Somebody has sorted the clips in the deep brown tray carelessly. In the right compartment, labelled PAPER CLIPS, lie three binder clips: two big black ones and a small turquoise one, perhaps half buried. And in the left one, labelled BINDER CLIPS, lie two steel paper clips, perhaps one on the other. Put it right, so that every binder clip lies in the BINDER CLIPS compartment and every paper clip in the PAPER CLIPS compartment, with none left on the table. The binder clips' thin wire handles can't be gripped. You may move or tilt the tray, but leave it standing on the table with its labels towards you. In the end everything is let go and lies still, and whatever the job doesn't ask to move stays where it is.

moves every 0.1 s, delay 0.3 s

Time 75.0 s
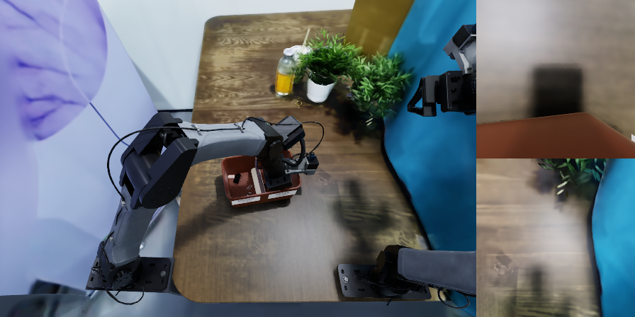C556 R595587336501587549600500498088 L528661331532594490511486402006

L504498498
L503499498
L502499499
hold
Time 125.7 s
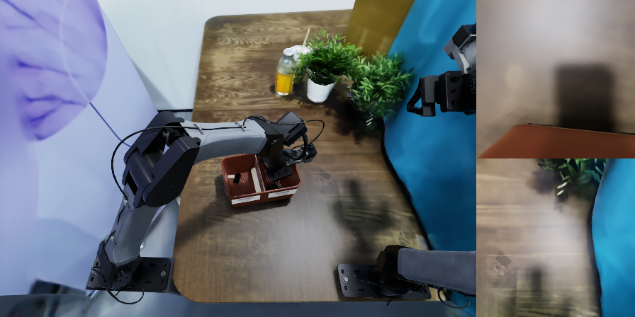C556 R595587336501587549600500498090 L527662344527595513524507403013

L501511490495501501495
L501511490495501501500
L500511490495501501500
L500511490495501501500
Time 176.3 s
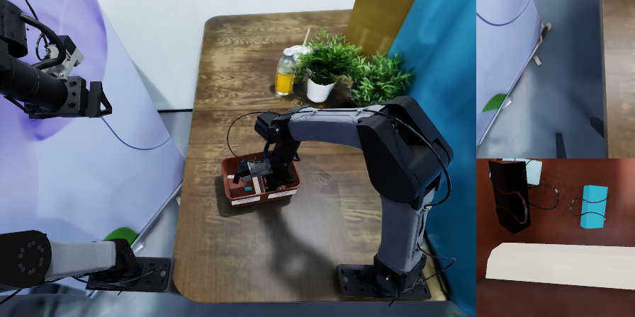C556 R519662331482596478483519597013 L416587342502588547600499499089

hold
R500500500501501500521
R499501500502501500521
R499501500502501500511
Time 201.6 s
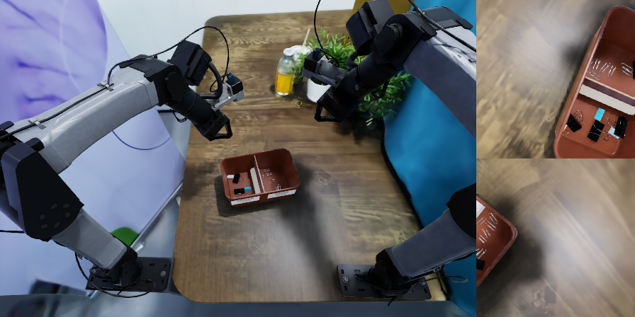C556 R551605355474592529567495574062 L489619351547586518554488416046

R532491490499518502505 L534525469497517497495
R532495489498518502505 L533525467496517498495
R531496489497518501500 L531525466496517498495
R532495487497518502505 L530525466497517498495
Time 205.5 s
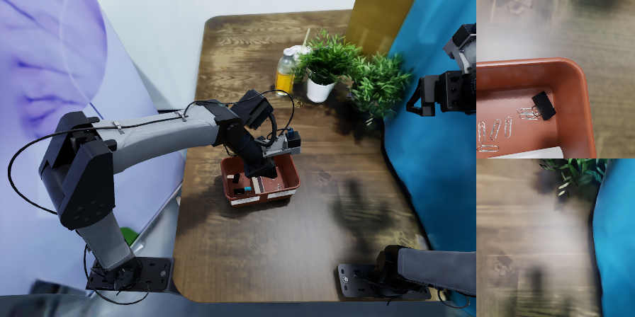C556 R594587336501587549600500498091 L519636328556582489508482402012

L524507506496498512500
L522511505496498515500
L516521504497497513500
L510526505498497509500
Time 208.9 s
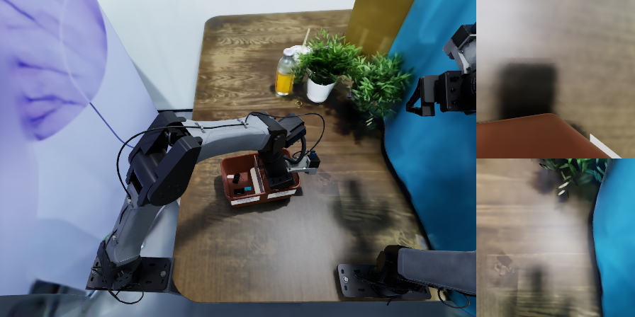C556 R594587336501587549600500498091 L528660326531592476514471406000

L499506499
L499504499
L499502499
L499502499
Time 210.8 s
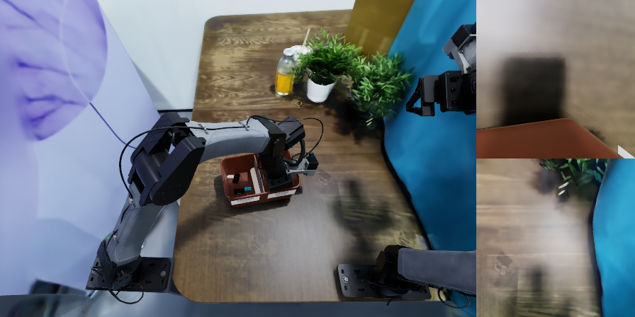C556 R594587336501587549600500498091 L528663328530593480515474405000

L498497520507498500500
L499496518505498500500
L499496515504498500500
L499496514503499500500
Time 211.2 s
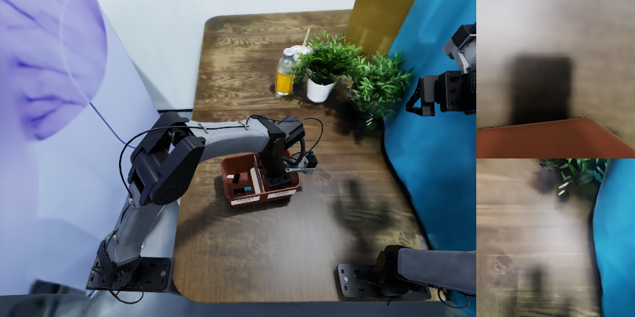C556 R594587336501587549600500498091 L527663331529594484517479404000

L499495513503499500500
L500495513503499500500
L500496511503499500500
L501496506
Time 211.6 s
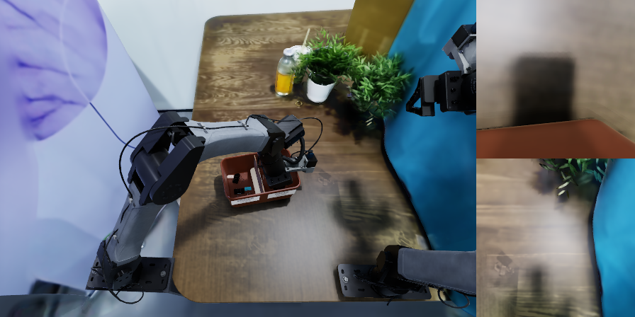C556 R594587337501587549600500498091 L527664332529595486517480404000

L502496502
L502497500
L502497499
L502497499
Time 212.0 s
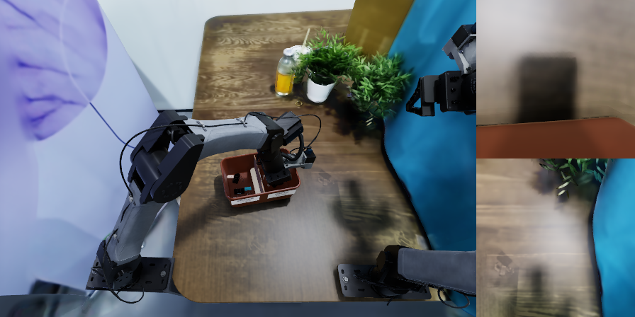C556 R594587337501587549600500498091 L527663335528595489519483403000

L502497499
L502497499
L501498499
L501498498
L501498498
L501498498
L501498499
L501499499
L501499499
L501499499
hold
L501497499
L501496500
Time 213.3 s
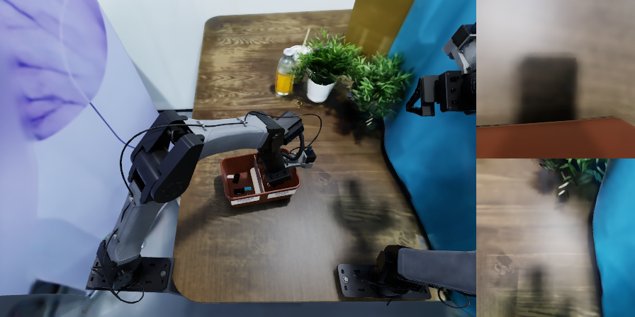C556 R594587337501587549600500498091 L527663335528595489519483403000

L501496500
L502496501
L504490502502500499500
L507485504502500497500
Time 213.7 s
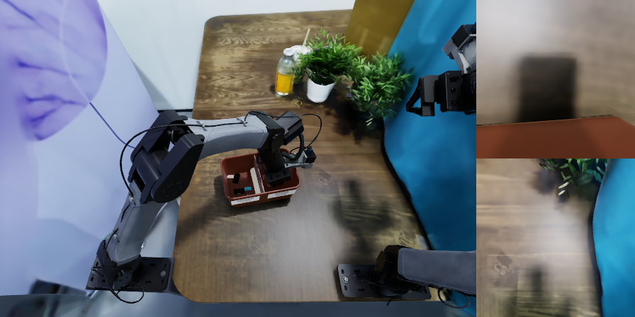C556 R594587337501587549600500498091 L527663335528595488519483403000

L510471507504500496500
L511459508504500495500
L504445504504500495507
L496435500504499495507
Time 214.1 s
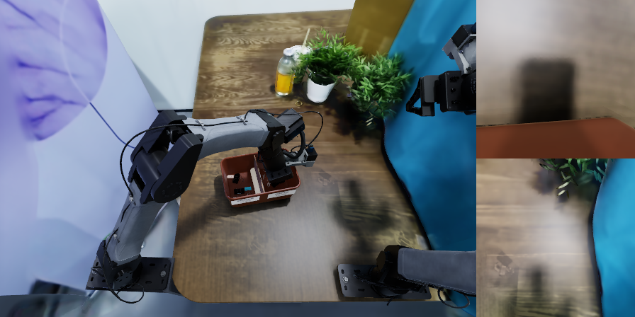C556 R594587337501587549600500498091 L528661336529595489518483403000

L487444495505498494516
L486457496506498492513
L480476494505497494506
L479493493502497497500
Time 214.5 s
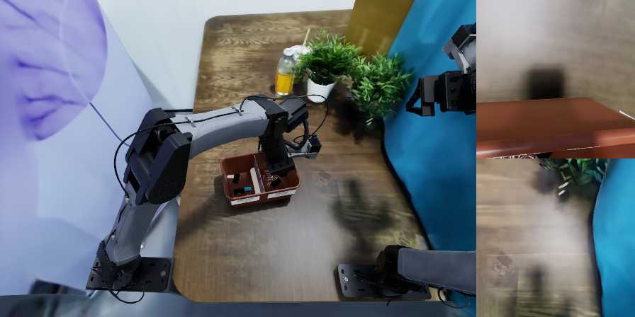C556 R594587337501587549600500498091 L527648335530595490518484403007

L482500494
L485498498504497494513
L488494501508496488513
L487492500507496489506
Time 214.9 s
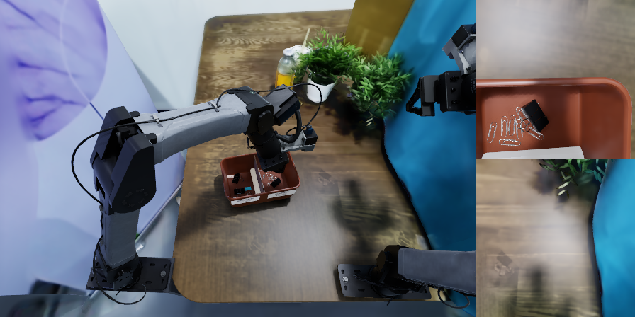C556 R594587337501587549600500498091 L523640334536593495518487402016

L487491499507496490511
L489494499507496489511
L491496499506496491510
L494495500504497492505
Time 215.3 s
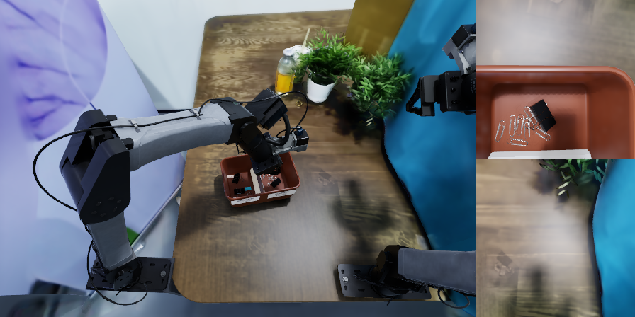C556 R594587337501587549600500498091 L521638334547588504519494402031

L496496500502497495500
L494498499501498498500
L494499499
L495499499
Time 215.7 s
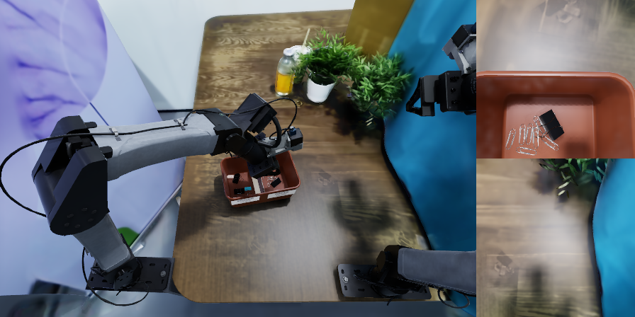C556 R594587337501587549600500498091 L521637335556582511520500402044

L495499499
L495499499
L496498500
L497499501
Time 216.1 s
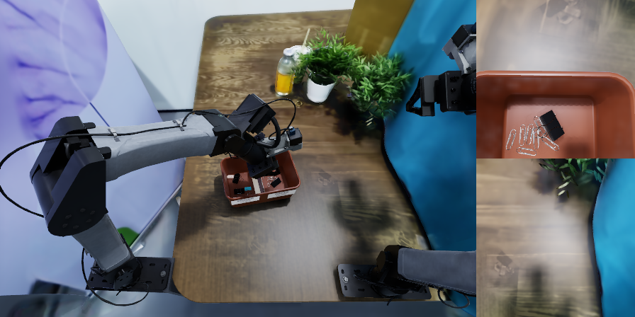C556 R594587337501587549600500498091 L520637335556582511520500402044

L498500501
hold
hold
hold
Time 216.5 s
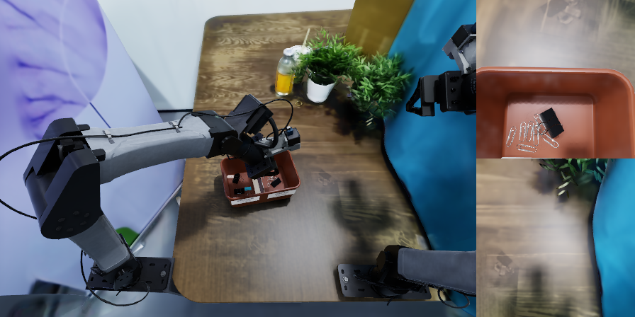C556 R594587337501587549600500498091 L519636334557581512521500402044

hold
L504501501500500502500
L509503502499501505500
L513505504499501509500
L519509506499502512500
L520516505498502515500
L521520503498503518500
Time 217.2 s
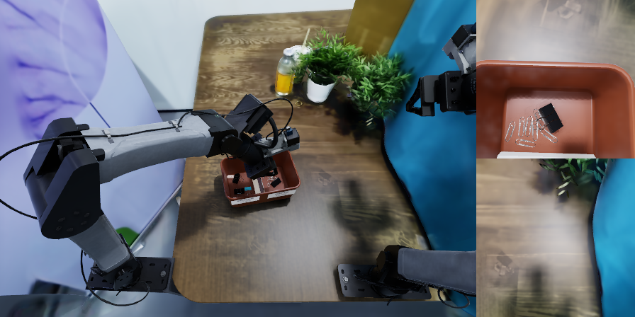C556 R594587337501587549600500498091 L519636335555583512522499402044

L518523502498503519500
L515527502498503520500
L509535500498503517500
L506538499499503512500
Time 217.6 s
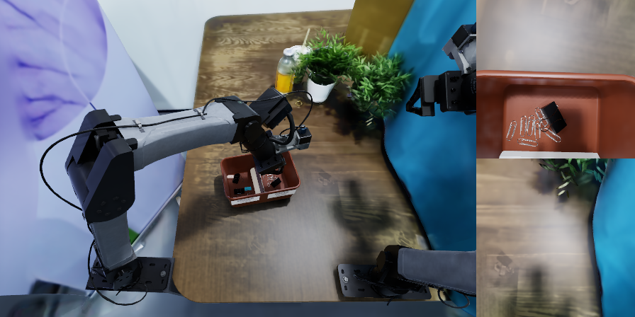C556 R594587337501587549600500498091 L522639336540591507522498402044

L502538497499503510500
L502532495499503508500
L503529495499503506500
L504527495500503504500
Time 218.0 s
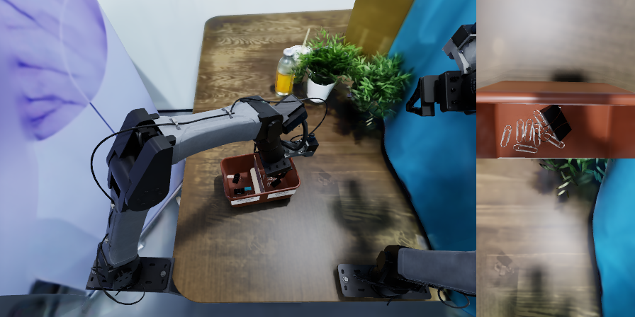C556 R594587337501587549600500498091 L523648337525597503522497402044

L503528495500503503500
L500529493499503505500
L498528492498503505500
L501527493499503504500
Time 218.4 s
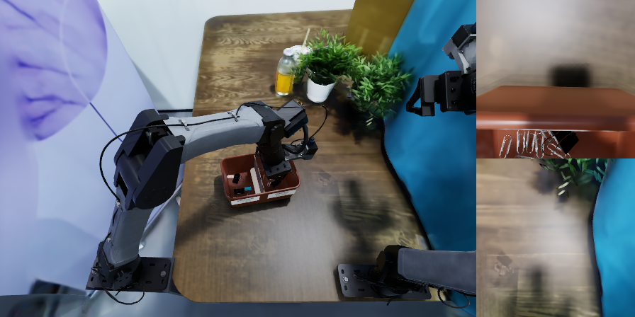C556 R594587337501587549600500498091 L524652338524597504522499402044

L502527494499503504500
L501524493498503504500
L500522493498503505500
L500519493498503505500
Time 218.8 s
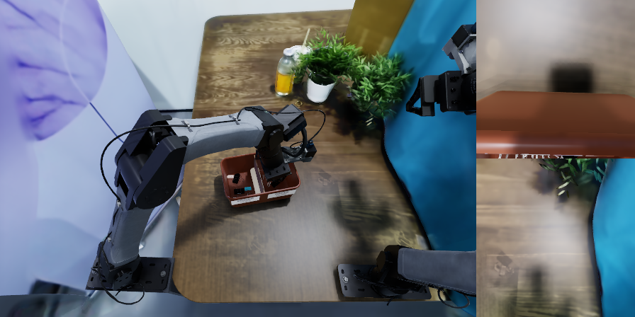C556 R594587337501587549600500498091 L524655339525597505522499402044

L501518493499503504500
L501517494499503504500
L501517493499503504500
L501516493499503504500
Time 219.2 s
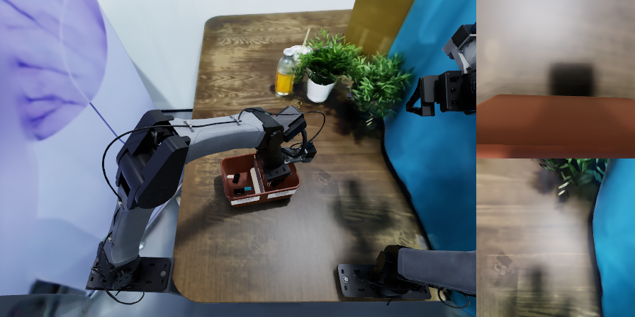C556 R594587337501587549600500498091 L524656339525597505522499402044

L501517493499503504500
L501517493499503504500
L501515493499502504500
L500510495499502502500
L500503499
hold
L500503501
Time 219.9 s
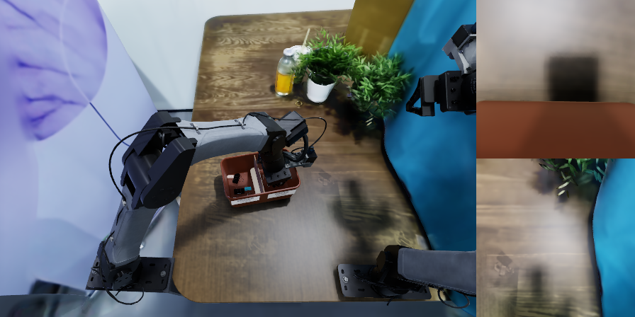C556 R594587337501587549600500498091 L525660337522598503520499402044

L500506500
L499506500
L498508499
L499508499
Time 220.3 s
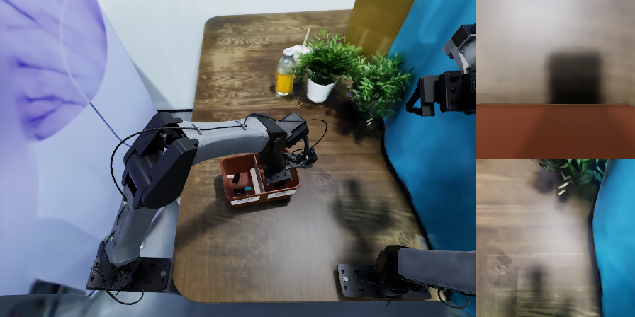C556 R594587337501587549600500498091 L525660337522597504519499402044

L499508500
L498507499
L498505499
L498503499
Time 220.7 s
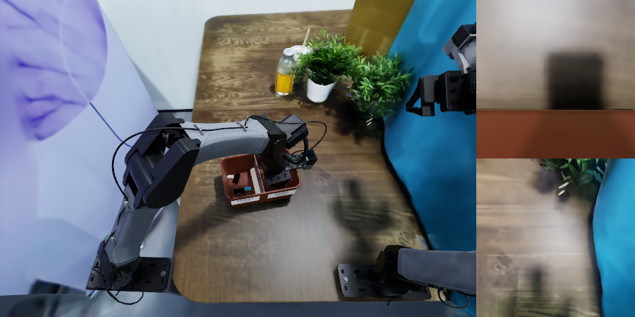C556 R594587337501587549600500498091 L525662337522597504519499402044

L499502500
L499502500
hold
hold
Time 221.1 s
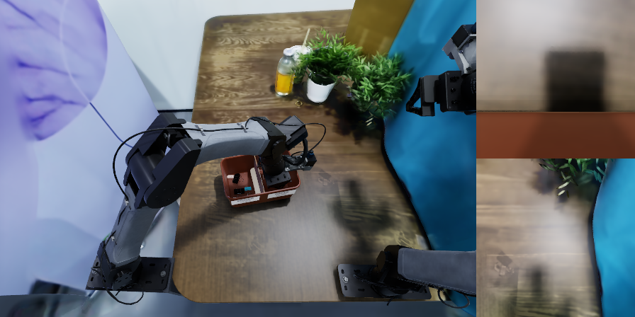C556 R594587337501587549600500498091 L525663337522598503519499402044

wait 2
L500501499
L501501498
L500501498500500500495
L500501499500500500495
L500500499499500500494
L499500499499500501494
L500500499499500501494
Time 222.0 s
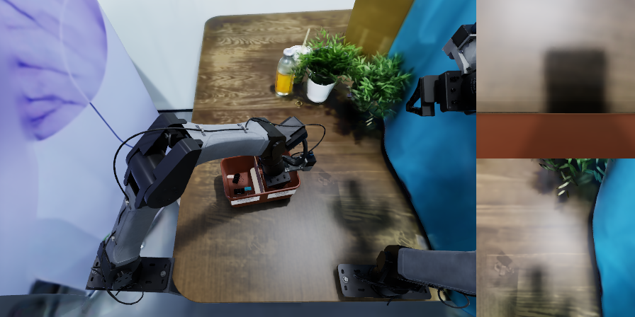C556 R594587337501587549600500498091 L525664337522597504519499402041

L500500499499500500494
L500500499500500500494
L500500499500500500494
L500500499499500500494
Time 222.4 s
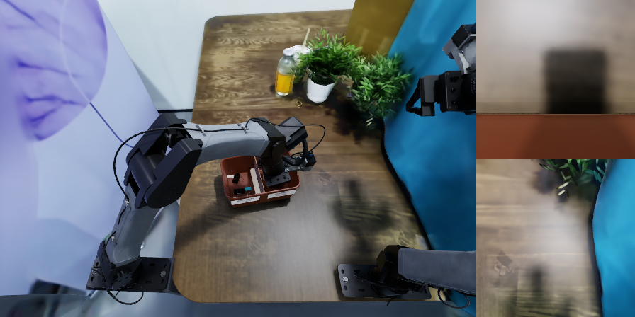C556 R594587337501587549600500498091 L525664337522597504519499402032

L500500499500500500494
L499500500500500501494
L499500500500499501494
L499500500500499501494
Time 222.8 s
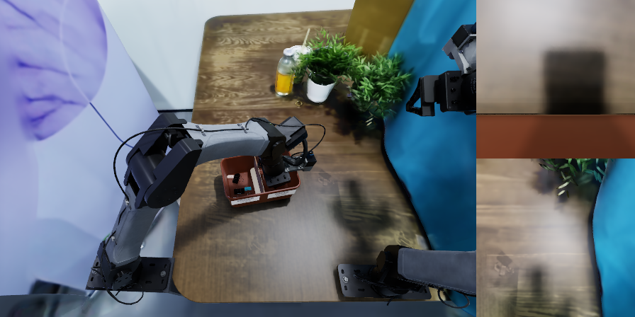C556 R594587337501587549600500498091 L525664337522597503519499402025

L499501501501500501494
L499501501501500501494
L499501500500500501494
L499501500500500501494
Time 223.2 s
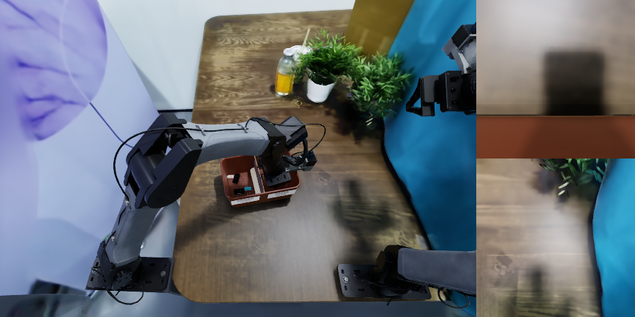C556 R594587337501587549600500498091 L525663337523597503519498402020

L499502500500500501507
L498502500
L499502499
L499502499
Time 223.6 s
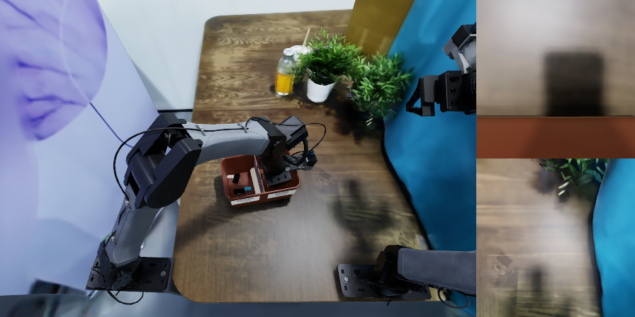C556 R594587337501587549600500498091 L526663337523597503519499402017

L499502500
L499502500
L499502500
L499502500
L499502500
hold
hold
hold
L499502500
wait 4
L501501500500500498500
L503501500501500495500
L504501500501500494500
L507500500501500493500
L508500501500500493500
L507500500500500494500
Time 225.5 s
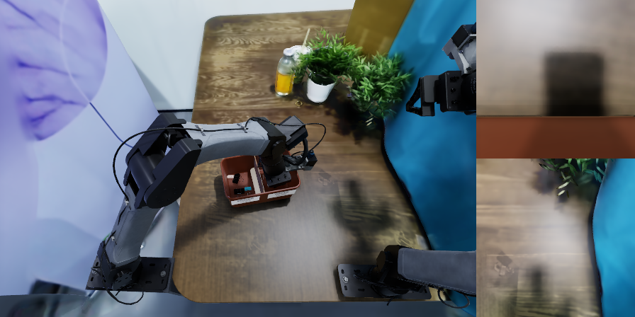C556 R594587337501587549600500498091 L526663337524597504519499402016

L505501499499500496507
L503500498499500496500
L503500499499500496500
L503500498499500497500
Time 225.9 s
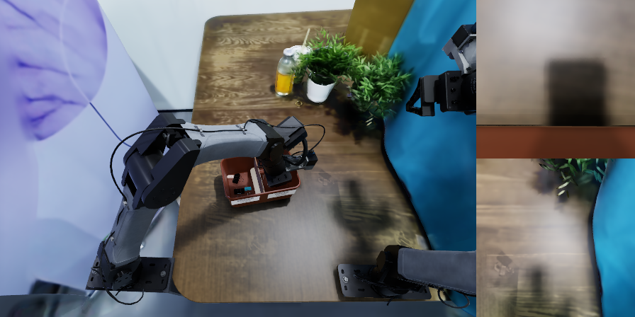C556 R594587337501587549600500498091 L527663338527596505519500402016

L503500498499500497500
L503500499499500497500
L503500499499500497500
L503500498499500497500
L503500498499500497500
L503500498499500497500
L503500498499500497500
L503500499499500497500
L503500499499500497500
L503500498499500497500
L501500499
L499500499501500498500
L499500499501500498514
L499500499500500498514
L499499499500500498507
L500498500
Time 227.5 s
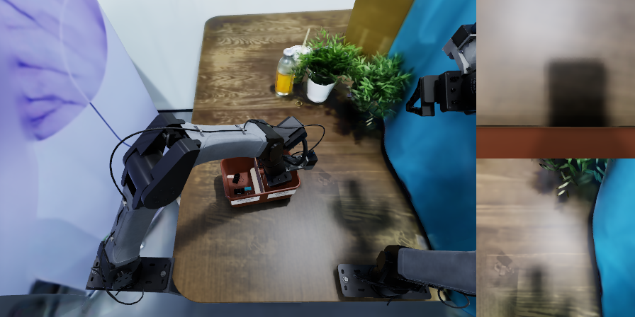C556 R594587337501587549600500498091 L527663338528596506519500402018

L499498500
L499498500
L498499499
L498500499
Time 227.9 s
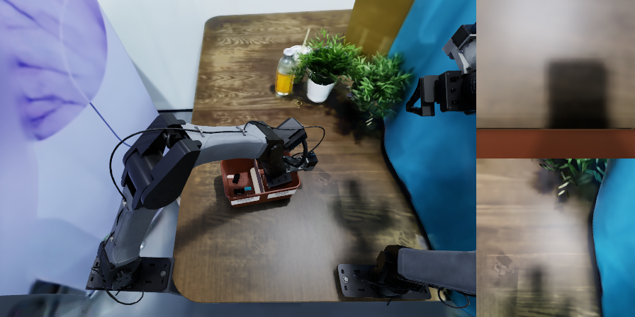C556 R594587337501587549600500498091 L527664337528596506519500402028

L498501499
L498502499
L498502499
L498502499
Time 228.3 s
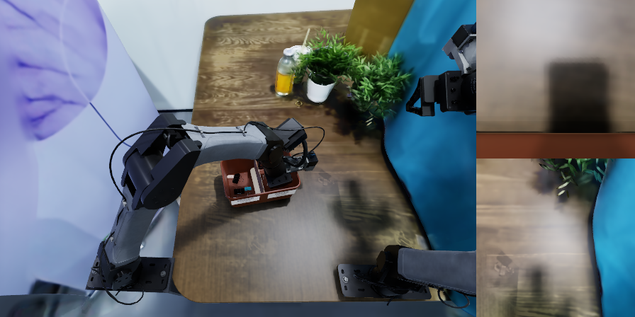C556 R594587337501587549600500498091 L528664337529596506519501402028

L498502498
L498502498
L498502499
L497502499
L498502499
L498501498
L498502498
L498502499
L497502499
L498502499
L498502498
L498502498
L498502499
L497502499499500500495
L498502499499500500495
L498502499499500500494
L498501500500500500494
L498501500500500500494
L498501500500500500494
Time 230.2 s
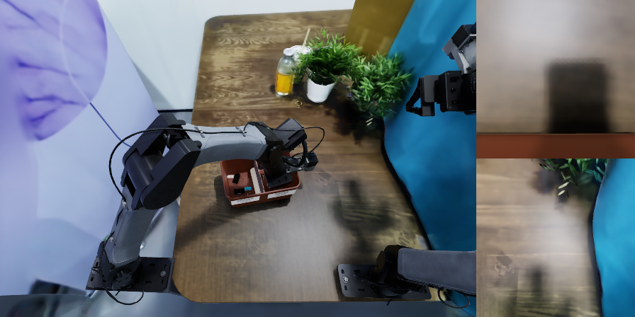C556 R594587337501587549600500498091 L528664337529595506518500402023

L498502500500500500494
L498501500500500500495
L498502500500500500495
L498501500500500500507
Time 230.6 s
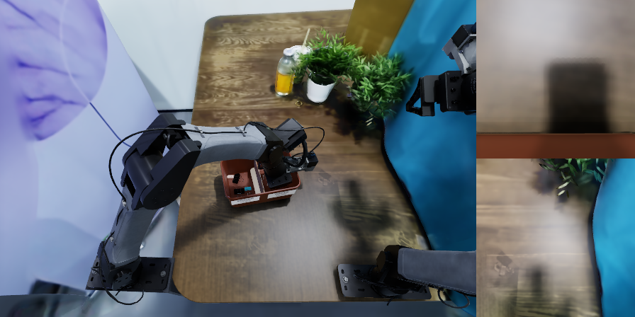C556 R594587337501587549600500498091 L528664337529595506518500402018

L498502500
L498501499
L498501500
L498502500
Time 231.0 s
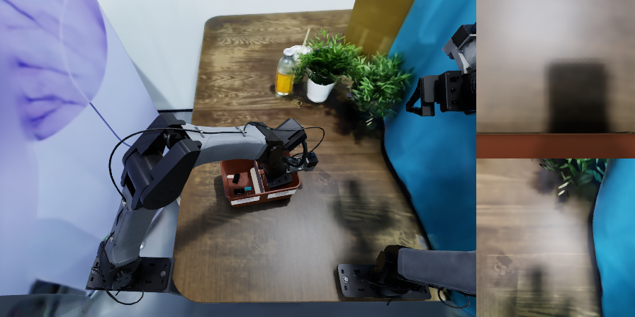C556 R594587337501587549600500498091 L528664337529595506518500402018

L498501500
L498501500
L498502499
L498502500
L498501500
L498501500
L498501500
L498501500
L498498500
L498495500
L498495500
L498495500
L499495500
L499495500
L501490502501500498500
L503484503502500497500
L506472505502500496500
L509459507503500495500
L511443508504500494500
L517427510505500491500
L521432512507500488500
L516436508505500489500
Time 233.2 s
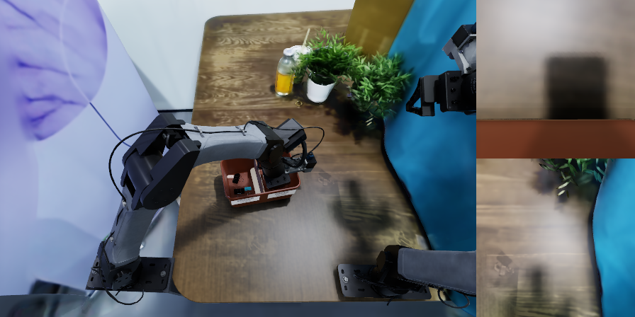C556 R594587337501587549600500498091 L525663336525597504519499402018

L507440502503500493500
L510443504504500491500
L516446508506500488500
L517450508506500488500
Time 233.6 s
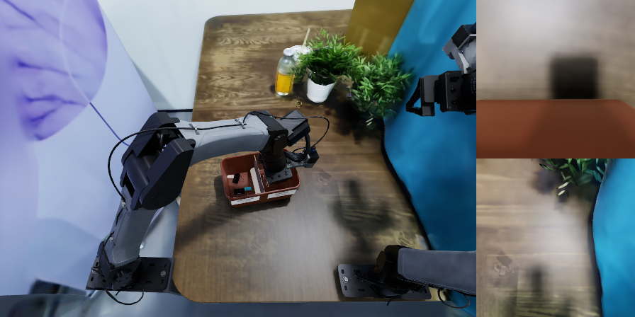C556 R594587337501587549600500498091 L524657336520598502519498402018

L517451508506500488500
L517452508506500487500
L516454508506500488500
L514458506505500489500
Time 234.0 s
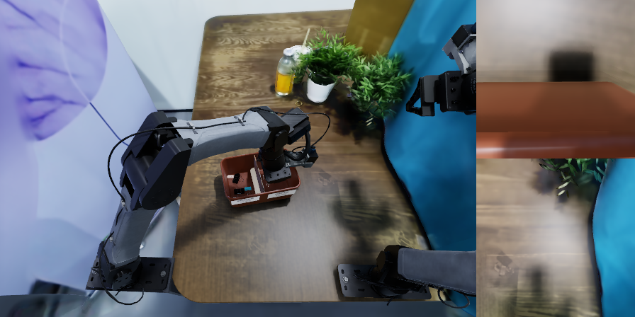C556 R594587337501587549600500498091 L523655335518598501519497402018

L510469504503500491500
L505485500501500495500
L502498498
L501503498
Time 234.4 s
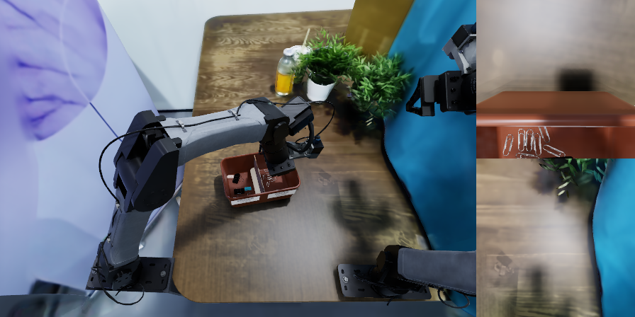C556 R594587337501587549600500498091 L527645337526596506519501402018

L501503499
L501503499
L500503499
L499504500
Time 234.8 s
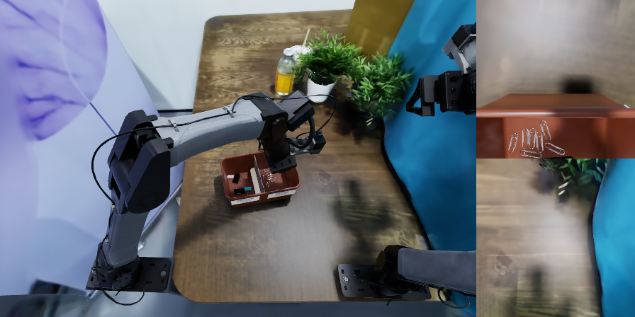C556 R594587337501587549600500498091 L527643337529596507519501402018

L499503500
L498504499
L498504499
L498504499
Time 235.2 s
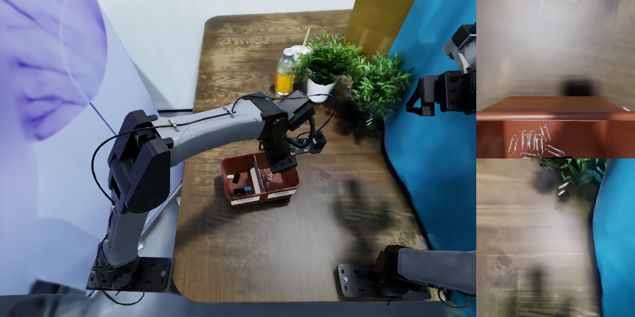C556 R594587337501587549600500498091 L528642337530595507519501402018

L496492500
L493479501
L480474502501499502500
L474468506504499500500
L469471507505499500500
L460484506505500503500
L454498504505501507500
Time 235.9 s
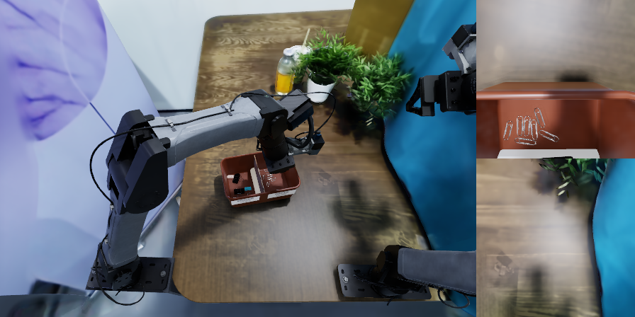C556 R594587337501587549600500498091 L525640336527596505519500402018

L450506504505501509500
L455514506506502508500
L460520508507502506500
L465523507506502506500
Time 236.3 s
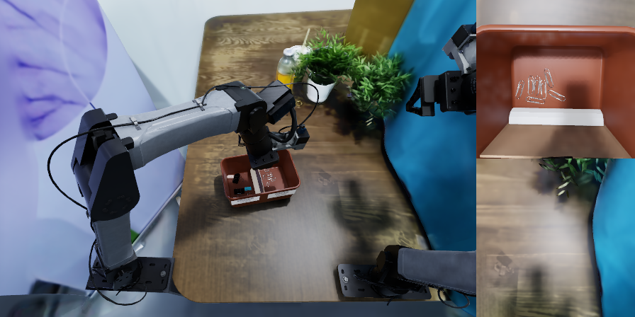C556 R594587337501587549600500498091 L513635335525597507520502402018

L475530505504502506500
L487533505504502504500
L492533504503502504500
L492529503501502505500
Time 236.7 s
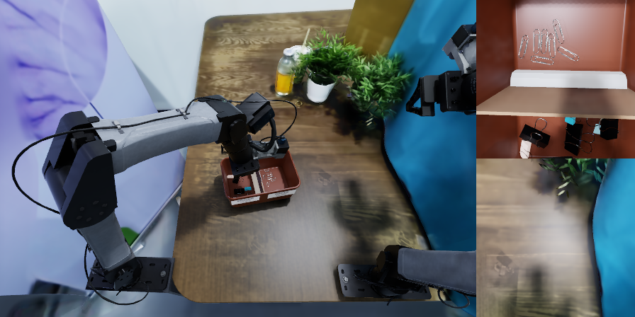C556 R594587337501587549600500498091 L502642335520597510519506402018

L493529503500502505500
L494530503500501505500
L493530502500501505500
L492527502500501505500
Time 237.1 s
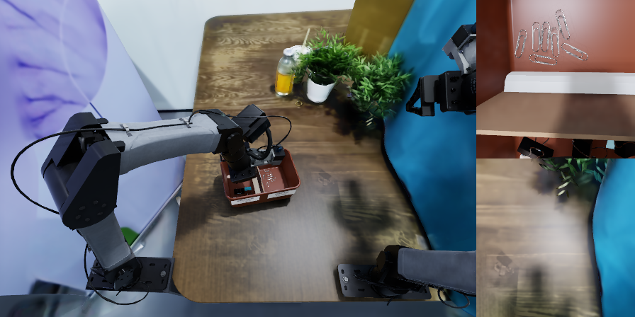C556 R594587337501587549600500498091 L502649336522597513518509402018

L492524502500501505500
L492520502500501505500
L493519502500500505500
L495519503501500504500
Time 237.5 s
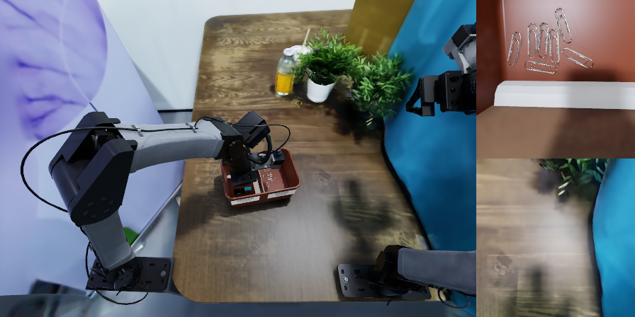C556 R594587337501587549600500498091 L502655336522597514518510402018

L495520504501500504500
L494517503500500504500
L494513502500500504500
L494511502500500504500
